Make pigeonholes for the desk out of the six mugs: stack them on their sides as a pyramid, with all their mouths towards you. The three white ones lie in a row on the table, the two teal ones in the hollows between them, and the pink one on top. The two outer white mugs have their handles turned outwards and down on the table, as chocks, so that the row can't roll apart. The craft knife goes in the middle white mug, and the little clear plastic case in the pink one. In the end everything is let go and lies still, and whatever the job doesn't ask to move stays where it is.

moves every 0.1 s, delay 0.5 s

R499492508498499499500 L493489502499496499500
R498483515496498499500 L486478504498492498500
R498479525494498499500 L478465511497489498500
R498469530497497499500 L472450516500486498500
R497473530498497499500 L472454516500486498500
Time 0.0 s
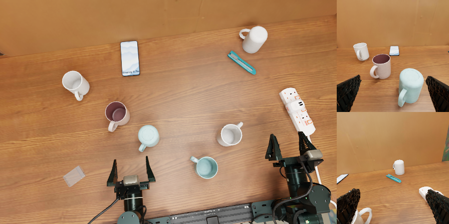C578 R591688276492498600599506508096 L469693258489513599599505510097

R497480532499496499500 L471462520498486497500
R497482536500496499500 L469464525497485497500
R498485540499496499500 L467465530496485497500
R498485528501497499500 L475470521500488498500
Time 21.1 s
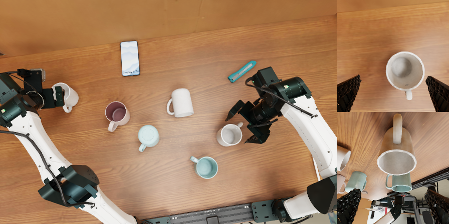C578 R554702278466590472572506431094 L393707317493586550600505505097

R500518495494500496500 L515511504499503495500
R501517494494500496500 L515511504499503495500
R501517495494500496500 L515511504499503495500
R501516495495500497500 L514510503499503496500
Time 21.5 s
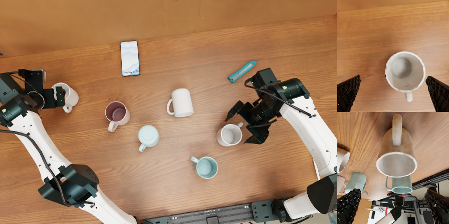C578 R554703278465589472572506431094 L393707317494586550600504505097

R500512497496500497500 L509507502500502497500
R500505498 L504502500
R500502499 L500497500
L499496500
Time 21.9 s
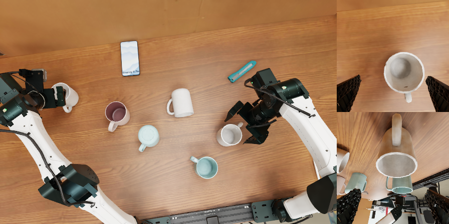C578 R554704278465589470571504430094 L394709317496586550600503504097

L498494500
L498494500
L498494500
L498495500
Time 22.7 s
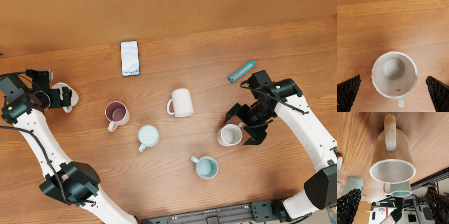C578 R554708277468589467571500430094 L397712318500587549600499502097

R497518499 L499495500
R498518496 L499495500
R499517494 L499495500
R499515496 L500495500
R500515496 L500496500
R500514495 L500496500
R500510496 L499496500
R500509496 L499496500
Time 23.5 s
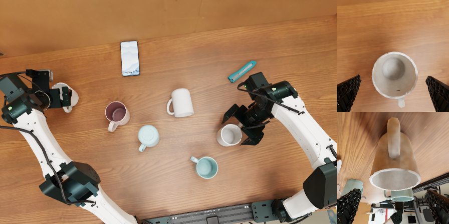C578 R553712277468589468572501430094 L397712318500587550600499502097

R500509496 L499496500
R500510496 L500496500
R499510496 L500496500
R500507496 L500498500
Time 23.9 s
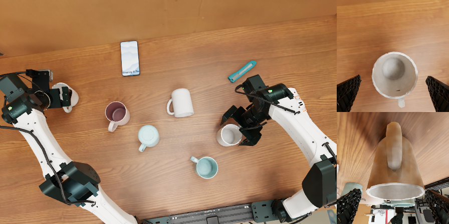C578 R553716277468589468572501430094 L397712318500587550600499502097

R500505496
R500503497 L500502500
R500502497 L500502500
R500502497 L500502500
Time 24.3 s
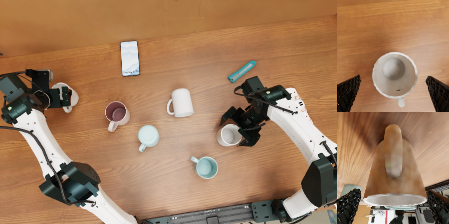C578 R552719277468589468572501430094 L397711318499587550600500502097

R500502497 L500502500
R500501498 L500502500
L500502500
L499502500
L500502500
hold
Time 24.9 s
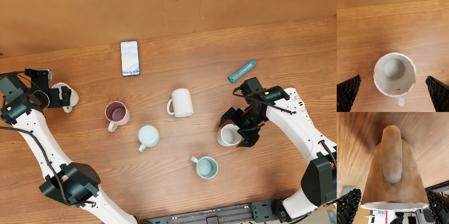C578 R552720276468589468572500430094 L397710318499586550600500502097

L500502500
L499502500
R500500500500500501460 L499502500
R500500500500500501460
R500500500500500501460
R500500500500500501460
R500500500500500501460
R500494503503499501490
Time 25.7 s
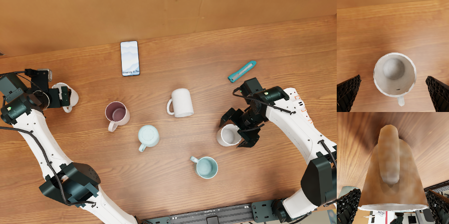C578 R552720276468589467572500430076 L397710318499586550600500502097

R500488507506498501490
R499482509511495500490
R497477512516492499490
R496475515522489498490 L500503499
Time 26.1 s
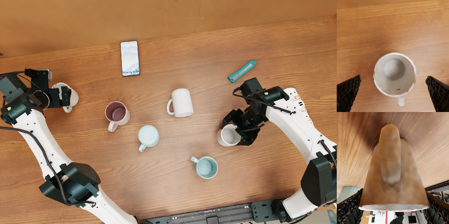C578 R552720276468589467571500430076 L397710318499586550600500502097

R494474518527487497490 L501503499
R494473519529487496490 L501503499
R495475518528488495490 L501503499
R496478518527489494490 L500503499
R497479520527489493490 L500503499
R496479521528490493490 L501503499
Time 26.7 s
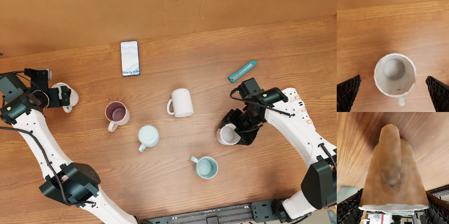C578 R551719278472593476577507437076 L397710318499586551600500502097

R496478523529490493490 L501503500
R496477524530491492490 L501503499
R497476526530492492490 L500503499
R497476527530493492490 L501503499
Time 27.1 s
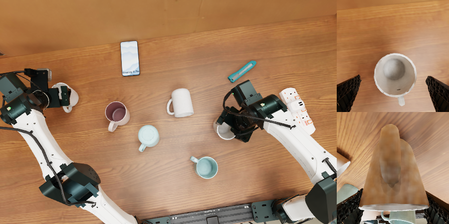C578 R548717283479598496585517450076 L397710318499586551600500502097

R497476528530494491490 L501503499
R496478528530494490490 L501502500
R496479529531494490490
R497481529531494489490
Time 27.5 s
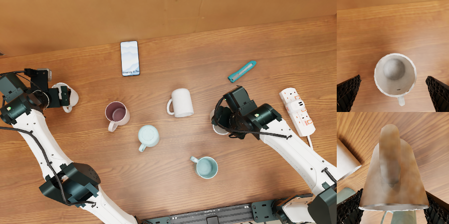C578 R545717288483597514590522462076 L397710318499586551600500502097

R498482528530494488490
R499481526530493488490
R499481526529493488490
R500482523528493487490
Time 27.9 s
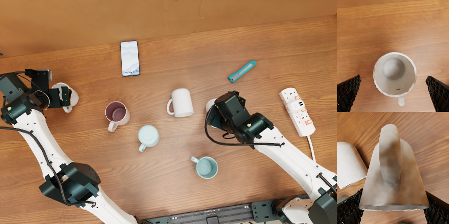C578 R540718295487591539595523478076 L397710318499587550600500502097

R499482522528493486490
R499484520528493487490
R500488517527493487490
R502492514524493486490
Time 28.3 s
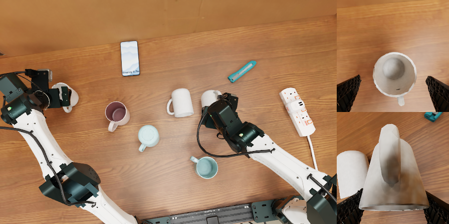C578 R537719301488579560598520493076 L397710318499587550600500502097

R502495511523494486490
R502496508517496489490
R503496505511499490490
R502494505508502493490
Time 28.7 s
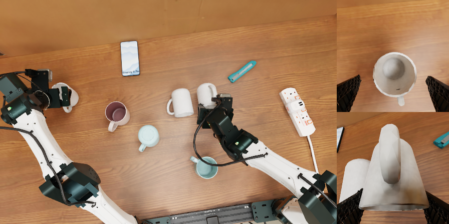C578 R534718306485564575599515507076 L397710318499587550600500502097

R500489507508503497490
R500488508508503498490
R501488508508504499490
R500489507507504499490
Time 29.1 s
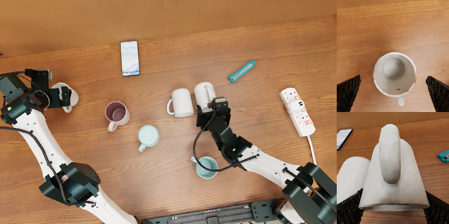C578 R534723307483553583598502519076 L397710318499586550600500502097

R500487507507504499490
R500484508507504500490
R500481509507504501490
R500480509507504501490
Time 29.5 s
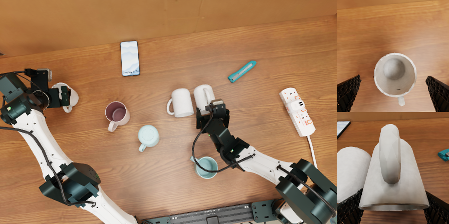C578 R534726306483552584598498521076 L397710318499586550600500502097

R500480509507504501490
R500480509507504501490
R500481509507504501490
R499483507505503502490
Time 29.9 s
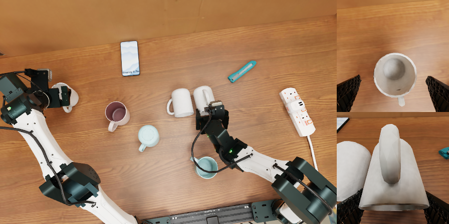C578 R534728306484553583598497521076 L397710318499586550600500502097

R498486506504502502490
R496487505503501502490
R496488505503500502490
R495489504502500503490
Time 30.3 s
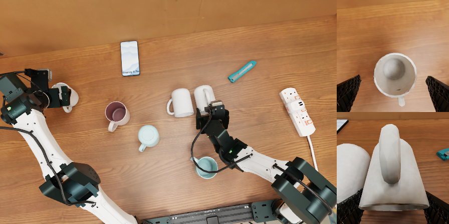C578 R534727307486550585598495519076 L397710318499586550600500502097

R497492502
R497494502
R498497501
hold
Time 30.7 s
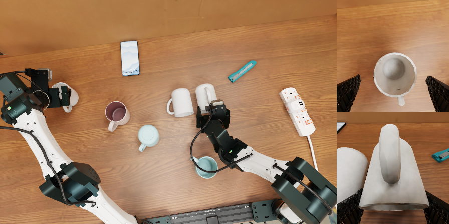C578 R535725308488549587598494517076 L397710318499586550600500502097

hold
hold
R499508499 L499507501499498501500
R499515498500501502490 L498514502499495502500
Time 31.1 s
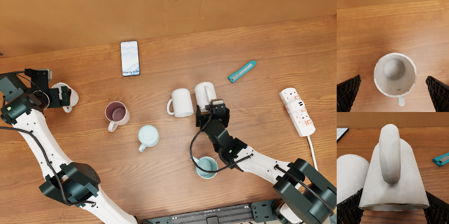C578 R534723308487547587598496517076 L397710318499586550600500502097

R499521498 L499521503499495502500
R502532495 L505526499497496499500
R506539493495501496490 L507517500498498499500
R508536493495501495490 L506518497496498500500
R508531493496500495490 L504519495496498500500
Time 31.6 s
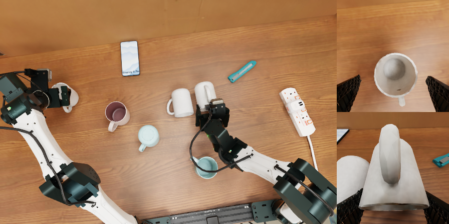C578 R533721309486544589599498517076 L395710319496585552600502504097

R508530492496500495490 L503514498
R509531492496500494490 L505512499
R510531491495500493490 L507512500
R510529491495500493490 L508513501499501499500
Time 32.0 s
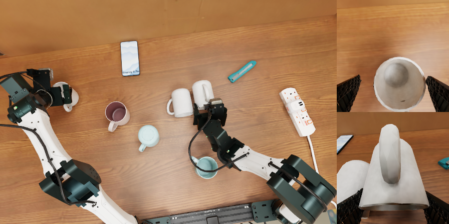C578 R531724310484542589599501517076 L396716320495586551600502507097

R510528491495500494490 L509514500
R510527491495500494490 L508512499
R510527491495500494490 L507509499
R509524491496500494490 L507508499
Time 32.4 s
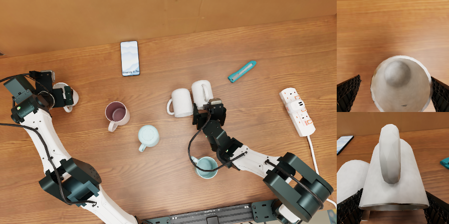C578 R531724310484541590599502517076 L395718320494586551600502509097

R506515494497500496490 L506508499
R503505498 L506508498
L506506499
L504503499
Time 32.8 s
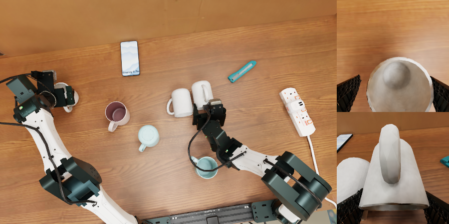C578 R532728309485543589599500517076 L396720321494586551600502508097

hold
hold
L499497500
L499496500
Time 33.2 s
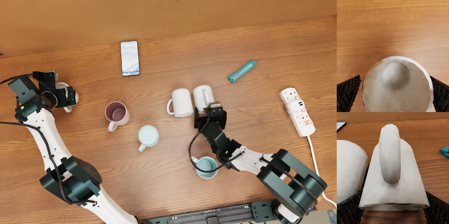C578 R533732308486546588598497517076 L397722320495587549600501508097

L499496500
L499496500
L499497500
L499497500
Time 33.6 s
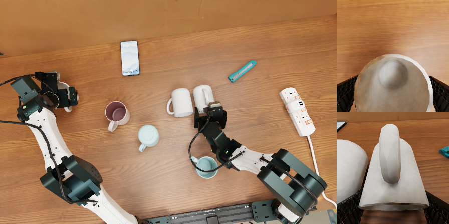C578 R533732308486546588598497517076 L398723320495587549600501508097

L499497500
L499497500
R500499500500500500514 L499497500501500500460
R500499500500500500511 L499497500501500500460
R500499500500500500509 L500497500501500500460
L500497500500500500460
L500497500500500500460
L499497500
R500501498 L500493500
R501502496498499499500 L500488500501500500490
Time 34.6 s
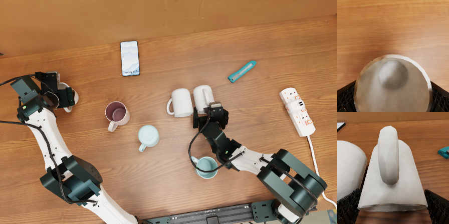C578 R534731308488546588599496516087 L398723320495587549600501507076

R501499489 L502484498
R501496482 L503480496500500500490
R503490472 L507476491498499499490
R506487465 L509473488498498500490
R508479467498504501500 L510471484498496501490
R508473472499506503500 L512469480498495502490
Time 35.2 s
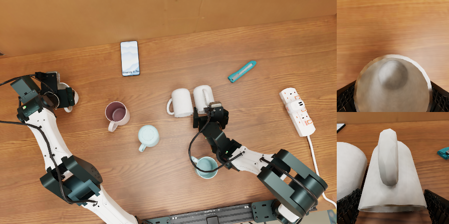C578 R534731308488546588599496516087 L398723320496587549600501507076

R506473498498511506500 L513469478499495502490
R504479519496515508500 L513470479500496502490
R500483533496517508500 L512474481501496501490
R500482542496518509467 L512478480502496501490
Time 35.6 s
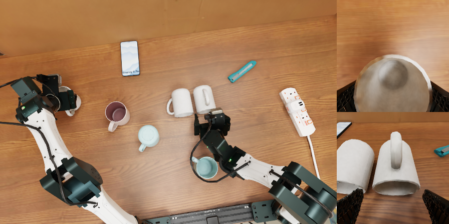C578 R534725298486548587598494519087 L401723315498590543600497509076

R505489544494519507467 L513480478503495501490
R507496539494517506485 L511480479503496501490
R509496539494518506500 L511478477504495501490
R511498540492520505500 L512478475506494502490
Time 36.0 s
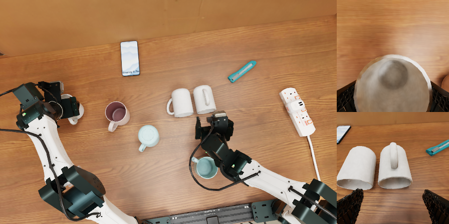C578 R534715299492550586600499510087 L406719305498593537599496514076

R510500534494517504500 L510480479505495501490
R512502535494519505500 L509478476506493502490
R517505535492521503500 L509479473506492503490
R514507530494517503500 L507482477505493502490
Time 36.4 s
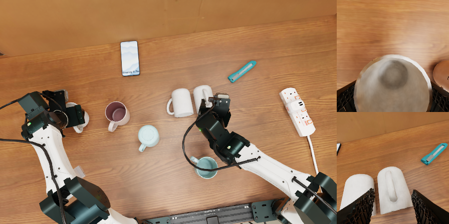C578 R535710311504555583600504493054 L412717298498593537598495517076

R517509529495518503500 L507481477505492503490
R520512527492520502500 L508482475506491503490
R516513523494516502500 L507486478504493502490
R520516523494518503500 L507485477504492503490
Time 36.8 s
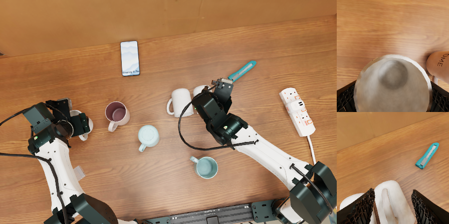C578 R539707321517563576597504475054 L417715289496592539597495522076

R523518520491520502500 L509487474505491504490
R517517518494516502500 L507490478503493503490
R520518518496518503500 L506490477504492503490
R523517514494521502500 L507492474504490504490
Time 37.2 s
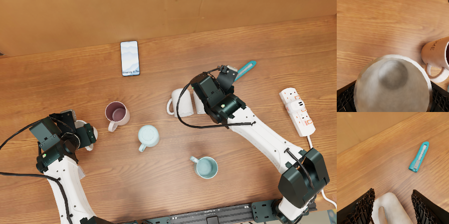C578 R543707328527568569592503462054 L422712281493591541596495527076

R528517516496525503500 L511497467502489504490
R532518518498527504500 L508496468502488504490
R528527514499522504500 L501502480502490504490
R521534512499516503500 L498507489502493503490
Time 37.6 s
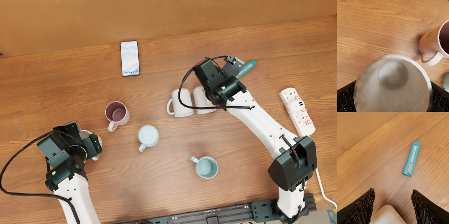C578 R549708333537572559585500447054 L426710273489589544594496533076

R516538506497511502500 L495509495501495503490
R511535504496508501500 L496507496500496502490
R509531504497505501500 L495504499501496503490
R508529503497504501500 L494502502501497503490
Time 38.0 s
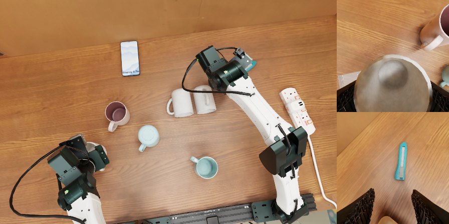C578 R557709337546576546572499430054 L431710263483588544591498541076

R508529501496503500500 L495501502501498503490
R509532497493503499500 L496501502
R510534497493503499500 L496502502
R510535497493503499500 L497503502500498502490
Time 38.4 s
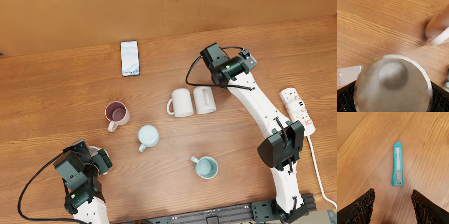C578 R561715339549577541564500424054 L432714260480588543589499545076

R510535497493502499500 L497503502
R509532497494502498500 L497503502
R509531496493502498500 L497501502
R509528496494502498500 L497500503
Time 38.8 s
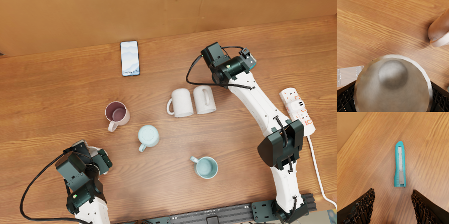C578 R561717340548578541564502423054 L431716260478588543589499546076

R508527496494502498500 L498500503
R509526496494502498500 L498500503
R509525496494502498500 L498500503
R508522497495502498500 L498500502
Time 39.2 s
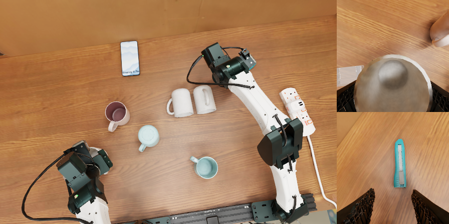C578 R561719340547578541564502423054 L431717260477587543588500548076

R505514497497501498500 L498501502
R502505498 L498500502
L499500502
L499498502
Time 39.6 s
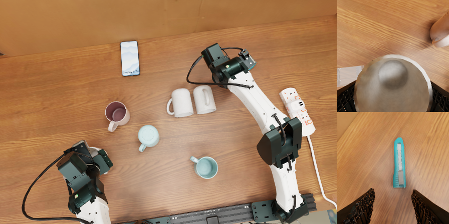C578 R562722340548579539563500423054 L431716260476587543588500548076

L499498502
L499498501
L499498501
L499498501
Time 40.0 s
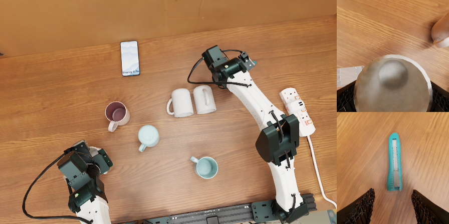C578 R563726339549579536563496422054 L431717260476588542588501548076

L499498501
L499498501
L499498501
L499498501
R502509502 L498502502
R505518504 L498506503500501499490
R505518503 L499508501
R507519502 L501509499
R507519503 L501507500
R507520503 L503508499
R506519502 L504510497
R505515501 L504510496498501498490
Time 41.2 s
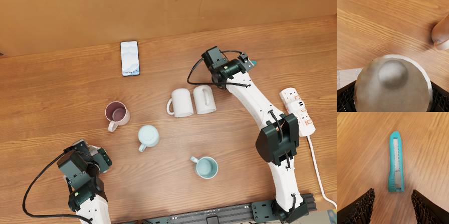C578 R563728340549579537562498422054 L430718261476587543588501548076

R504513501 L505512495498501498490
R504512502 L505512495498501498490
R505513502 L505513494497501498490
R505515501 L506514492497501498490
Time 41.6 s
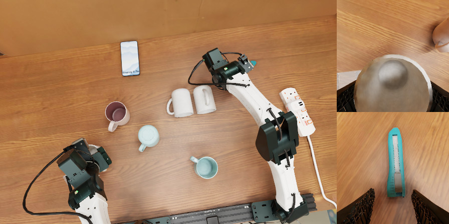C578 R565733341549579537562498421054 L429718262475587543588501548076

R505513501 L506513492497501498490
R504509501 L506512492497501498490
R503507501 L506511493497501498490
R503505501 L506511493497501498490
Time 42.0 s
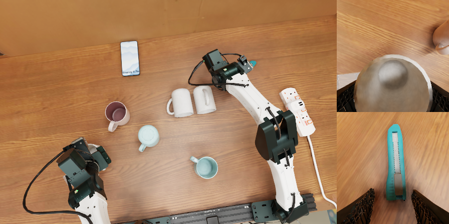C578 R565736341549579537562498421054 L428719263475586544588501548076

R503505501 L505511493497500498490
R503505501 L505509494
R503505500 L503505496
R501504499 L501502498
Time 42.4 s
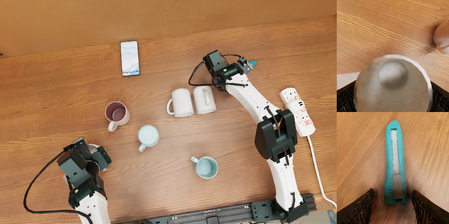C578 R566738341550579536562498421054 L429719263475586544588501548076

R500502500
hold
hold
hold
